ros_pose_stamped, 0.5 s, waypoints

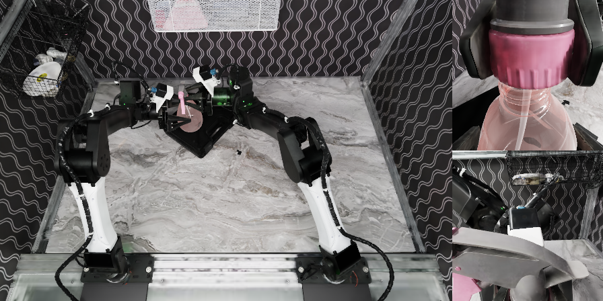R 470 124 214, 0 100 2, 100 0 -2, 31. L 472 130 140, 13 -98 -15, -99 -13 1, 78. Camera -102 -22 852, 51 2 -86, 0 -100 -2
right_pose: {position: {x: 0.4696, y: 0.1240, z: 0.2137}, orientation: {x: -0.499, y: -0.488, z: -0.501, w: 0.511}}
right_gripper: {position: 0.0306}
left_pose: {position: {x: 0.4717, y: 0.1297, z: 0.1396}, orientation: {x: 0.571, y: -0.497, z: 0.489, w: 0.434}}
left_gripper: {position: 0.0780}

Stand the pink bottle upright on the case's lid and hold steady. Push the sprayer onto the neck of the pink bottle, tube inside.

right_pose: {position: {x: 0.4670, y: 0.1295, z: 0.1918}, orientation: {x: -0.522, y: -0.489, z: -0.480, w: 0.507}}
right_gripper: {position: 0.0191}
left_pose: {position: {x: 0.4715, y: 0.1297, z: 0.1397}, orientation: {x: 0.571, y: -0.497, z: 0.489, w: 0.433}}
left_gripper: {position: 0.0665}
